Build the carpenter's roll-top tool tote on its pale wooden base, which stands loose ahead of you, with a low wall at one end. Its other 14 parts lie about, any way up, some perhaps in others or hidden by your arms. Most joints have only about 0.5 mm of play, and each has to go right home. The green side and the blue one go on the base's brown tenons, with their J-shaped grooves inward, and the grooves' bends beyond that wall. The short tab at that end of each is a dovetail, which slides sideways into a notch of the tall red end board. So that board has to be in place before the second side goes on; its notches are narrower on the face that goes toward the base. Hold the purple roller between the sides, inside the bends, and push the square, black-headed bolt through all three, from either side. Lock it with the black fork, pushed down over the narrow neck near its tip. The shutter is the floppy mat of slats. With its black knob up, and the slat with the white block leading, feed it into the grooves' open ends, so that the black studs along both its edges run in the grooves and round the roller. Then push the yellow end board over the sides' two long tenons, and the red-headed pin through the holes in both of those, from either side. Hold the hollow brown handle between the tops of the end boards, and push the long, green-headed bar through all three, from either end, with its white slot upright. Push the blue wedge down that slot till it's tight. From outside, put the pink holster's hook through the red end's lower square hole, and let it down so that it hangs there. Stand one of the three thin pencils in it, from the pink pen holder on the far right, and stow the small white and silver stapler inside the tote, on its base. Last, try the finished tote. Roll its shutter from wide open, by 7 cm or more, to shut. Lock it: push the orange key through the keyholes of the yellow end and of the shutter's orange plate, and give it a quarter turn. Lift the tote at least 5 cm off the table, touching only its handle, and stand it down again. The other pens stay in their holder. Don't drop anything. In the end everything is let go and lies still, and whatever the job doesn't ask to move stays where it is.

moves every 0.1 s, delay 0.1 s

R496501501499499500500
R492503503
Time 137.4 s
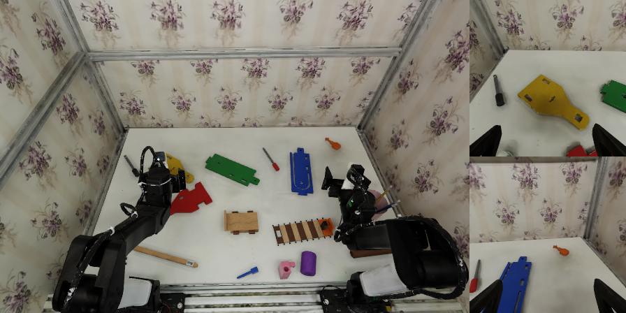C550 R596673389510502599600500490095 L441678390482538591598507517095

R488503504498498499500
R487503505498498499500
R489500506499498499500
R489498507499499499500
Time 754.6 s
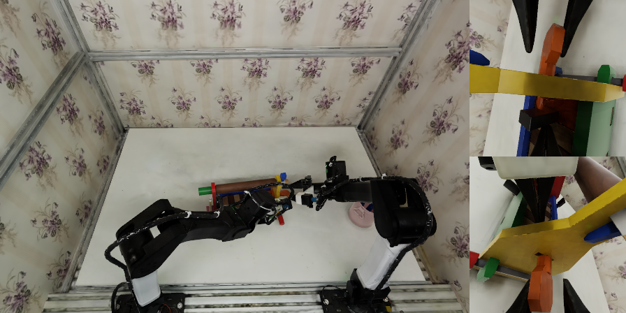C550 R546691377405529512489433573019 L527692370534558575525571434000

R498499492476499497488
R498498492476498499500
R497498492476498499500
R497498492476498499500
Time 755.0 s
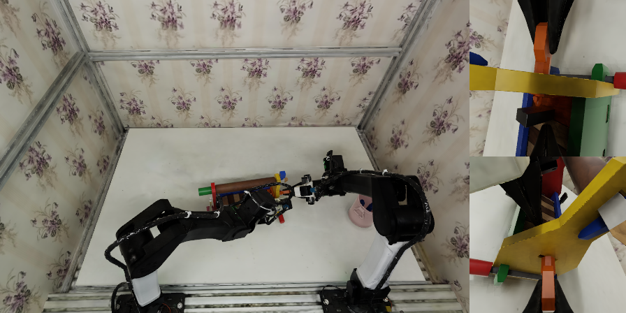C550 R546691376407535506487452587010 L527692370534558575525571434000

R497498492476499499500
R497498492476499499500
R497498492476499499500
R497497492475499499500
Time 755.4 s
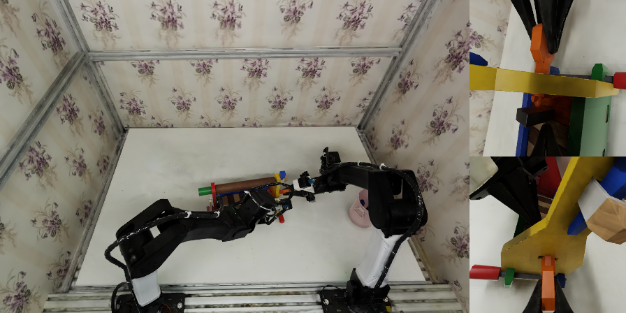C550 R546691376408538499486468594010 L527692370534558575525571434000

R498497492476499499500
R498497492477500499500
R498497492481500500500
R497497492483500500500
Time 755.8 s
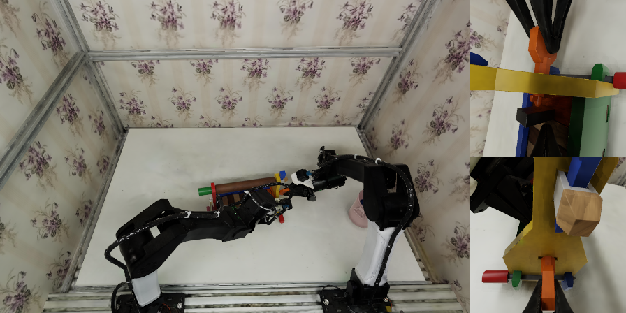C550 R546691376409540491486489598010 L527692370534558575525571434000

R497497493487500501500
R497497493490500501500
R497497493493499501500
R497497494494499501500
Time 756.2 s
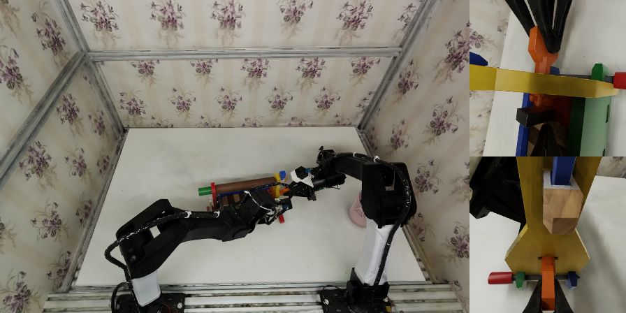C550 R547691376409540489486495599010 L527692370534558575525571434000

R497497494494499501500
R497497494495499502500
R497497494496499502500
R497497495496500502500
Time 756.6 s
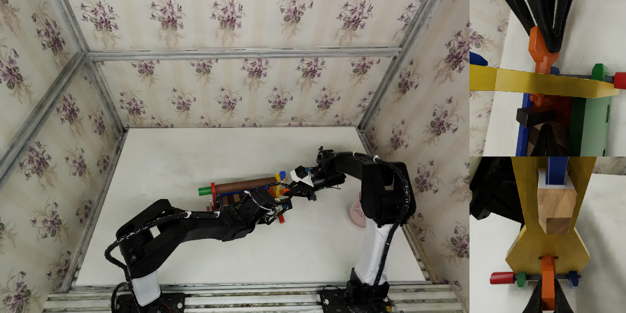C550 R547691376409540488486498599010 L527692370534558575525571434000

R497497496498500502500
R497497497
R498497498
R498497498
R498497498
R498497498
R499497499
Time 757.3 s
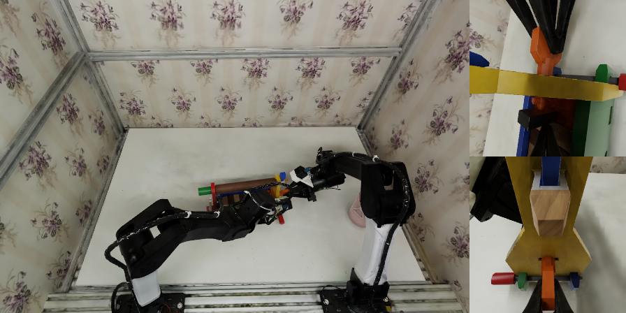C550 R546691374409539487486500599010 L527692370534558574525571434000

R499497500
R499497500
R499497500
R499497500
R499497501
R499497501
R499498501
R499499500500500500500 L500500500
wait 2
R500499501501500500529 L498496495
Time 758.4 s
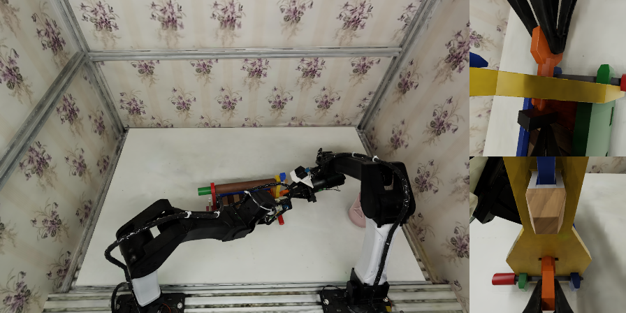C550 R546692374409539487486501599010 L527692370533558574525571434000

R500499500501500500529 L495493491
R501501501501500498518 L491490487
R506504503501501497500 L488487483
R515503505501501496514 L486483480
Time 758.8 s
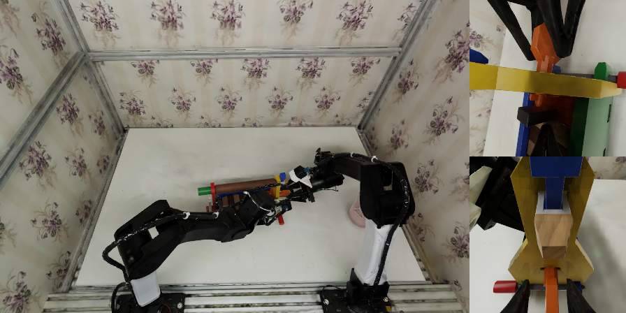C550 R544690373408536486485501599038 L526691368534558574524571434000

R523500506501501496514 L484483480
R529496506501501496508 L478482476
R532495507501500496500 L474482472
R528496500500498495500 L471481468498498501500
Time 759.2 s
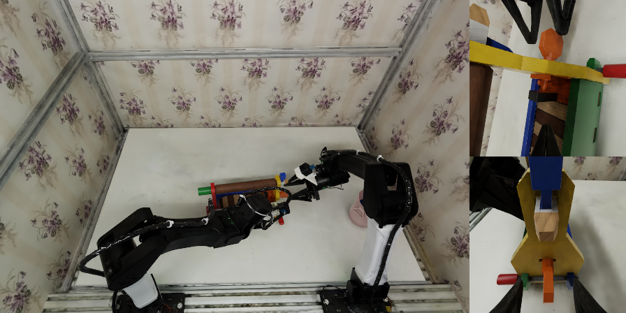C550 R549686375407535489488500599051 L523686363535557574525571434000

R524497495499497495500 L470481468498498501500
R520492486498496493500 L469483468498497502500
R517485481498496492500 L467486468498497503500
R512475478499496491500 L469490471498497504500
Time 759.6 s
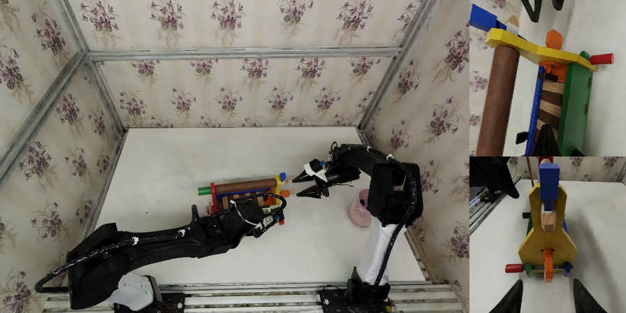C550 R555682375408537489488500599051 L517677353537555574526571434000

R506465476501497491500 L470493475498497504500
R503463476501497491500 L472496478498497504500
R498465476500497490500 L478501485498497505500
R495469478497498489500 L483505491498497504500
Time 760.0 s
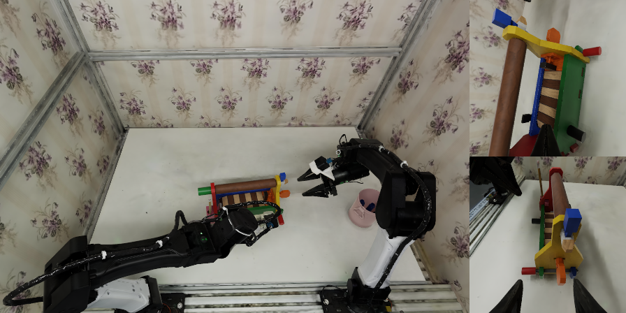C550 R557670368409541490487497599051 L512671346538556574526570434000

R491471479497498489500 L487507497498497504500
R486471482497499488500 L490506498499497503500
R482472485497500487500 L491504498499498502500
R482476489497501488500 L492503499
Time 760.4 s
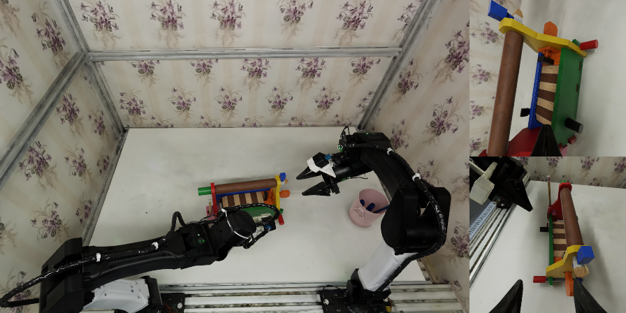C550 R552658362412547488485497599051 L510672345535558574525570433000

R477480495498502487500 L493502498
R474484501499503486500 L495501499
R479491506501503488500 L497500500
R476497514502504488500
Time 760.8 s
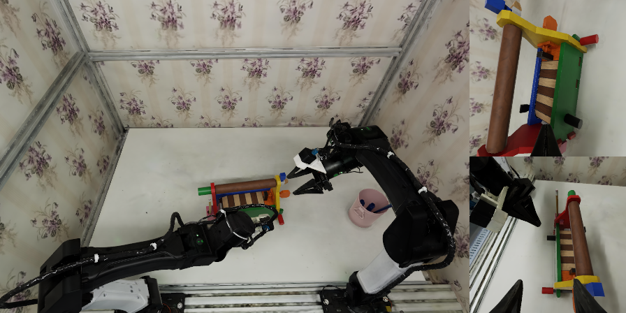C550 R540649356417554484481501598051 L508673344534558574525570433000

R473503520503504487500
R477504523504504489500
R473513528504504489500
R473523534503505489500
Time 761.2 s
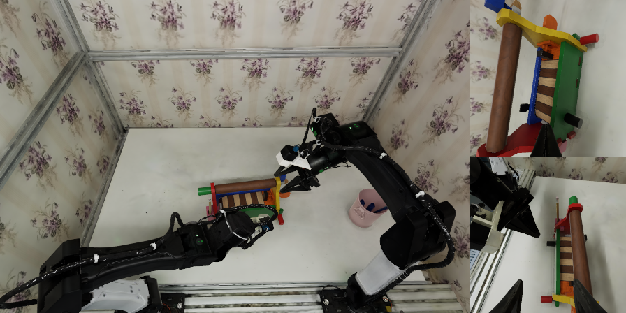C550 R532647356422560484481502598051 L508673344534558574525570433000

R471526537504505489500
R471527536505504490500
R476526535506504492500
R481524534507504493500
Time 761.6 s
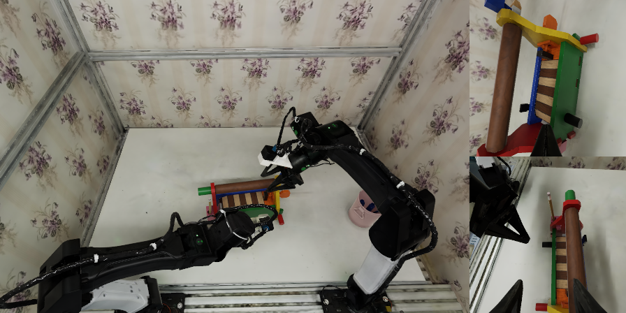C550 R524653361426565483482505598051 L508673344534558574525570433000

R484522531507504494500
R489516527507503496500
R490514524507503497500
R491514522507503497500
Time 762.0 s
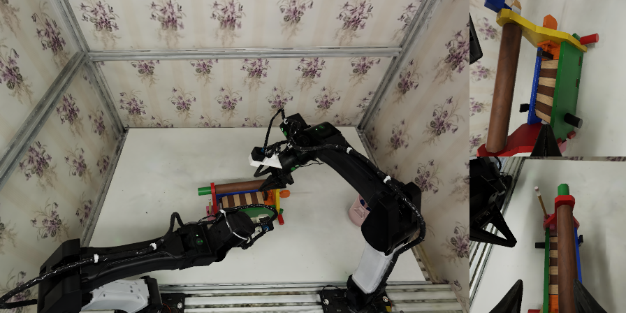C550 R520658364428568485484505599051 L508673344534558574525570433000

R490515520506502497500
R491518518505502496500
R492520518504502496500
R492521518504502496500
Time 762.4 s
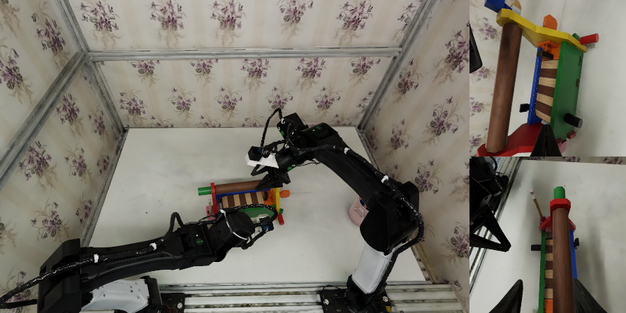C550 R517659366428568487484503599051 L508673344534558574525570433000

R492522517504502496500
R494521516504502496500
R496519516504502496500
R497516516504502496500
